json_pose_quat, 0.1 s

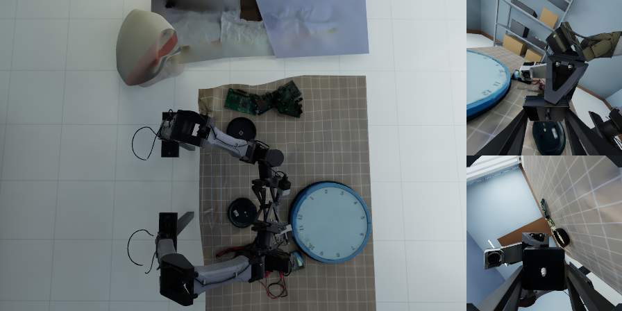R 421 -76 180, 17 93 -31, -43 -22 -88, 61. L 426 -54 180, 11 -99 -12, -88 -15 46, 56. Camera 291 49 1027, 0 8 -100, 100 0 0
{"right": {"position": [0.421, -0.076, 0.180], "rotation": [0.582, -0.777, 0.231, 0.060], "gripper": 0.061}, "left": {"position": [0.426, -0.054, 0.180], "rotation": [0.547, 0.660, -0.352, 0.375], "gripper": 0.056}}

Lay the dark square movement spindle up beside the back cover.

{"right": {"position": [0.421, -0.076, 0.181], "rotation": [0.584, -0.776, 0.230, 0.061], "gripper": 0.040}, "left": {"position": [0.426, -0.053, 0.179], "rotation": [0.547, 0.662, -0.350, 0.375], "gripper": 0.040}}
